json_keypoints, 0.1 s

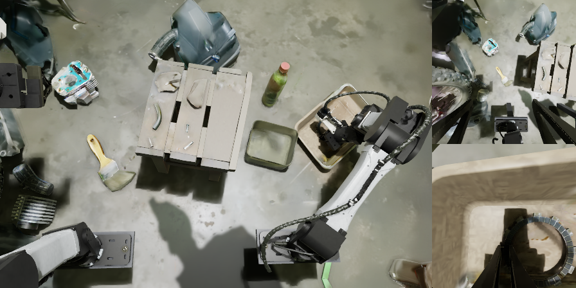R 386 -480 25, 29 23 -93, 63 -78 0, 15. L 270 309 557, 48 1 -88, 1 -100 0, 93. Camera 4 1 1020, 33 -7 -94, -2 -100 7
{"right": {"points": [351.0, -508.3, 136.1, 375.3, -466.6, 24.8, 397.3, -493.9, 24.9]}, "left": {"points": [212.4, 308.5, 662.3, 270.4, 252.9, 556.7, 268.9, 366.1, 557.0]}}

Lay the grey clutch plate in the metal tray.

{"right": {"points": [353.1, -511.5, 138.6, 385.3, -471.3, 29.7, 397.9, -486.8, 29.6]}, "left": {"points": [212.4, 308.4, 662.4, 270.3, 252.8, 556.7, 268.9, 366.0, 557.0]}}
